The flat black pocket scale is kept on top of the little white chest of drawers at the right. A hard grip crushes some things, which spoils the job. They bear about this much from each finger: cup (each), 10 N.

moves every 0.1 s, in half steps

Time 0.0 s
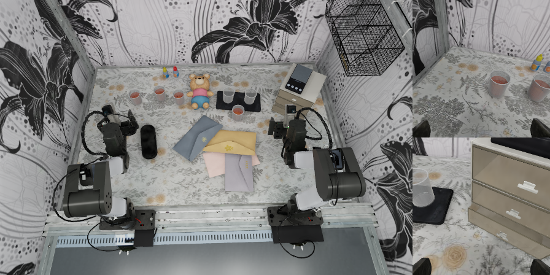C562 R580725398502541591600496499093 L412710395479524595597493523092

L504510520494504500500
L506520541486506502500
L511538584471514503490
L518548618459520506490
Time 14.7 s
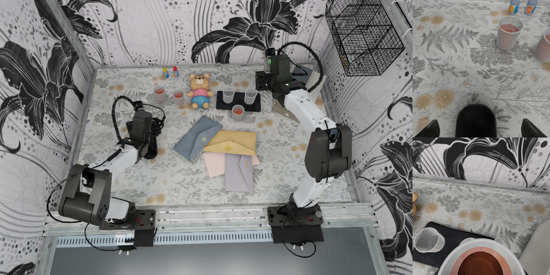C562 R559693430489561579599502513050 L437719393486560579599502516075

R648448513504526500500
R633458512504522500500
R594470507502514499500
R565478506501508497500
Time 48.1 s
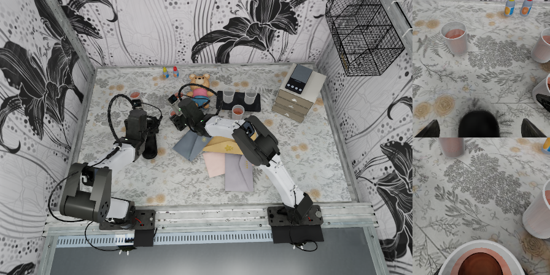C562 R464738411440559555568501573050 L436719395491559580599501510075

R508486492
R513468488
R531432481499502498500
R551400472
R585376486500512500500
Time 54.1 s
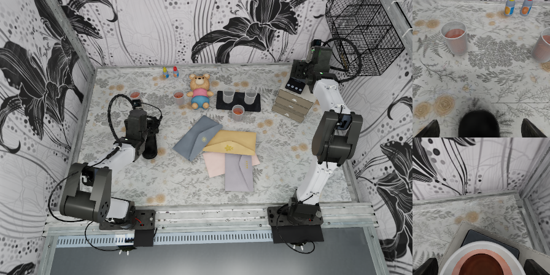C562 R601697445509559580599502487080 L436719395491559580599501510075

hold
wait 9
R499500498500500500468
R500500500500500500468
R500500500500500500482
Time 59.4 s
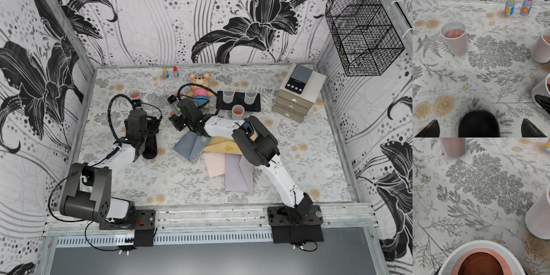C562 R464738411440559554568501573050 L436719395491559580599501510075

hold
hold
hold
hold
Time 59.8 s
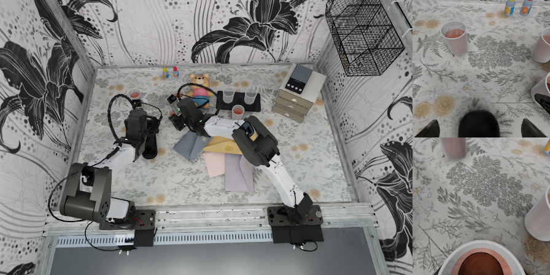C562 R463737411440559554568501573050 L436719395491559580599501510075

R502502499497500499527
R502502499497500499527
R502502499497500499515
hold
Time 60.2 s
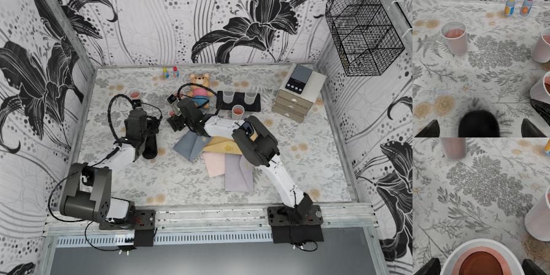C562 R463737411440559554568501573076 L436719395491559580599501510075

hold
hold
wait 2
R507480495
R511458489
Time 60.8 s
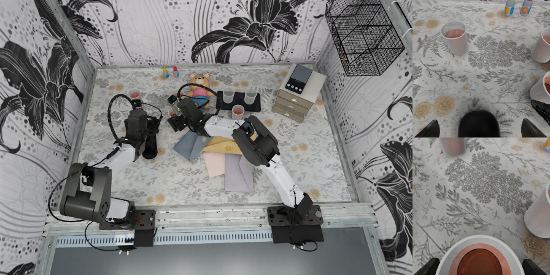C562 R464738411441560554568501573076 L436719395491559580599501510075

R535420475
R558380461503504503500
R597354451505508507500 L517492504
R619344453511512511500 L536484509500502500500
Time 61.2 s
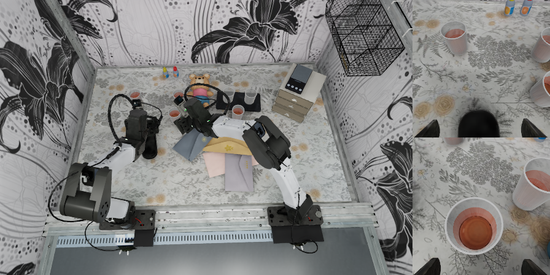C562 R475730403444564553569501572076 L437719395491559580600501510075

R647380452511516511500 L575478519500504500500
R660422453508520510500 L602480527500506500500
R651454457508520508500 L611514528496504502500
R637460461508518508500 L603546525494502502500
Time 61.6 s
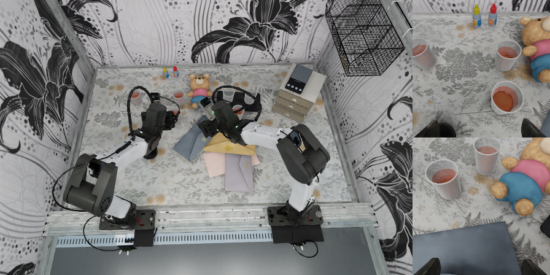C562 R499723395449565557575501566076 L453714399498557582600500502075

R598460475513514510500 L568564517493496503500
R569460483513510512500 L543558515498494501500
R528462495513504512500 L515526515504492498500
R508466499513502510500 L502504516507492497500
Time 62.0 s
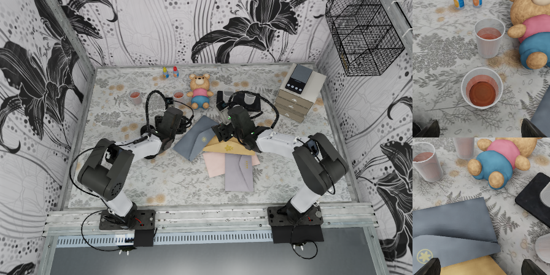C562 R514723391453564561580501560076 L464724400498562579600503500075

R497462503513500510500 L499494513507494497500
R494464502512500508500 L498496510506494500500
R496466502510500509500 L497498508
R496466502510500509500 L497500508
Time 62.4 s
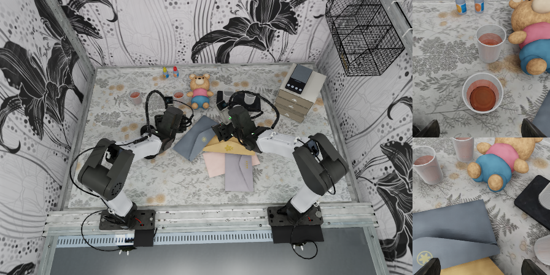C562 R514722392453563561580501560076 L464723401498560580600502501075

R496468500509500507500 L498502505
R496476502507500506500 L499504503
R497488499
hold
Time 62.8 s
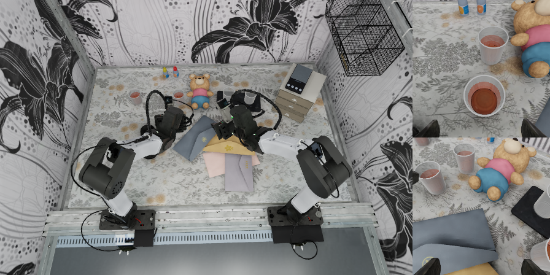C562 R514718392450558564580501560076 L463723402496559581600502503075

R501506497
R499504498
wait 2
L501520513
L503536527
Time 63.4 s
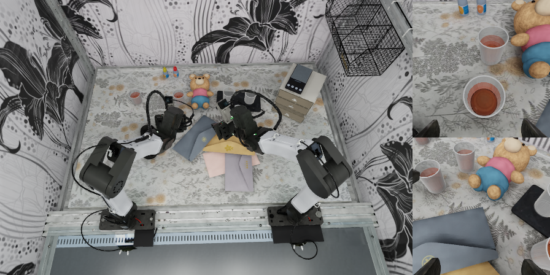C562 R514718392451559564580501560076 L464725402496559581600502503075

L503560544
L502568558
L500558558503502497495
L501544556505504496495
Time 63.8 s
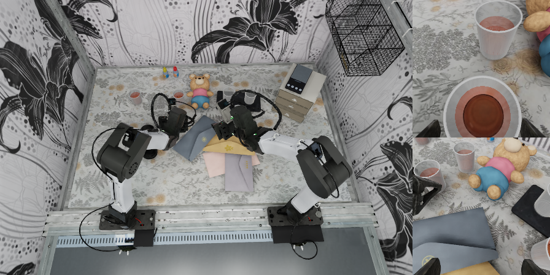C562 R514718392451559564580502560076 L464738409494561579600504505073

L505516539507504495500
L506498526507506495500
L503490514505506496486
L501492508501504497486
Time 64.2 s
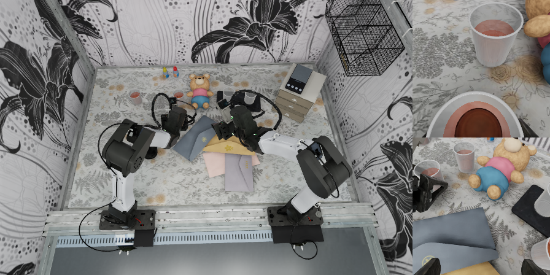C562 R514718392451559564580502560076 L465740412495559580600502504061

L498496505500504500493
L498496505
L497498503
hold
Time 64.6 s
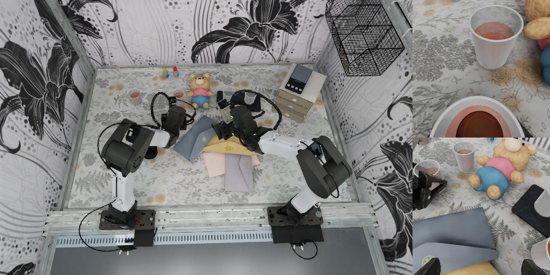C562 R514718392451559564580502560076 L464739413496559580600502503058

L500498500499502498490
L500498500500500500490
L500498500500500500494
hold
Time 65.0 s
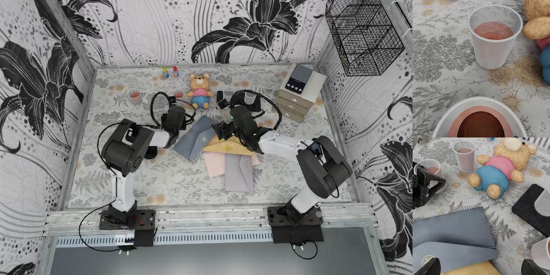C562 R514718392451559564580502560076 L464740413497560580600502502049

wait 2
L500480500
L500462500
L498426501
L497392503
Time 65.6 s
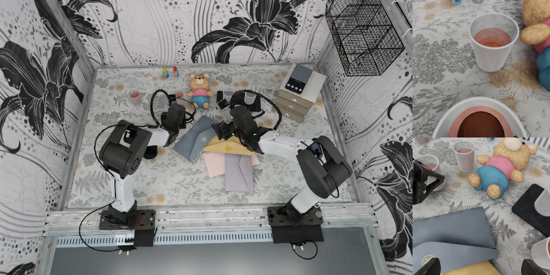C562 R514718392451559564580502560076 L465734413497560580600502502049

L479388522502508499500
L461404538500516500500
L429442559494528502500
L416466576491538504500
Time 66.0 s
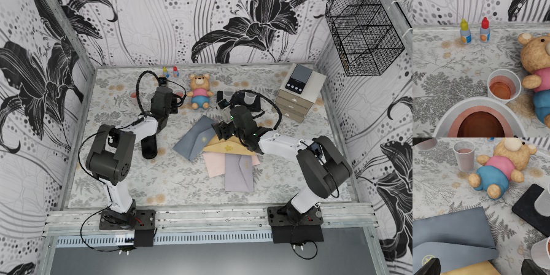C562 R514718392451559564580502560076 L455717423501556583600500498049

L428488584491544504500
L447514587491548504500
L483566570488546503500
L505598554488540503500
